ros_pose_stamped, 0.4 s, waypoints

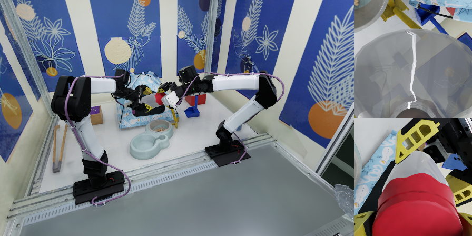R 234 -48 240, 57 70 -44, 25 37 89, 65. L 274 4 211, 10 -85 -52, 77 -26 58, 74. Camera -586 180 670, 78 -30 -55, -35 -94 0
right_pose: {position: {x: 0.2337, y: -0.0477, z: 0.2398}, orientation: {x: 0.266, y: 0.807, z: 0.493, w: 0.187}}
right_gripper: {position: 0.0653}
left_pose: {position: {x: 0.2741, y: 0.0036, z: 0.2110}, orientation: {x: 0.775, y: 0.396, z: -0.170, w: 0.462}}
left_gripper: {position: 0.0743}

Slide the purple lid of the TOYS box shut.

right_pose: {position: {x: 0.2367, y: -0.0401, z: 0.2321}, orientation: {x: 0.305, y: 0.795, z: 0.499, w: 0.160}}
right_gripper: {position: 0.0478}
left_pose: {position: {x: 0.2720, y: 0.0045, z: 0.2070}, orientation: {x: 0.777, y: 0.396, z: -0.175, w: 0.458}}
left_gripper: {position: 0.0554}
